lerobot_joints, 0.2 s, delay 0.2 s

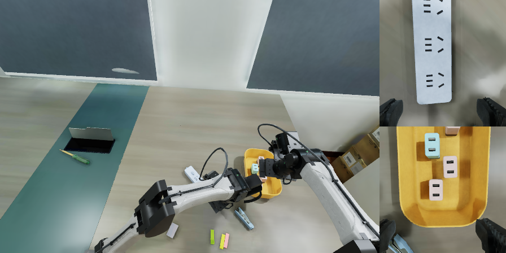R joints 7 82 75 -63 3 9, 317 -282 181, 35 -2 -94, -6 -100 0, 69. L joints -65 132 120 -75 -20 -106, 243 -83 85, 32 11 -94, 64 -76 13, 61. Camera -80 39 838, 69 2 -73, 7 -100 3
{"right_j1.pos": 6.9, "right_j2.pos": 81.9, "right_j3.pos": 75.2, "right_j4.pos": -62.8, "right_j5.pos": 3.5, "right_j6.pos": 9.1, "right_grip.pos": 85, "left_j1.pos": -65.2, "left_j2.pos": 132.3, "left_j3.pos": 120.0, "left_j4.pos": -75.3, "left_j5.pos": -19.7, "left_j6.pos": -106.3, "left_grip.pos": 75}

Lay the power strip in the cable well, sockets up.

{"right_j1.pos": 6.9, "right_j2.pos": 81.9, "right_j3.pos": 75.2, "right_j4.pos": -62.8, "right_j5.pos": 3.5, "right_j6.pos": 9.1, "right_grip.pos": 86, "left_j1.pos": -68.5, "left_j2.pos": 141.6, "left_j3.pos": 130.4, "left_j4.pos": -85.4, "left_j5.pos": -27.1, "left_j6.pos": -112.0, "left_grip.pos": 77}
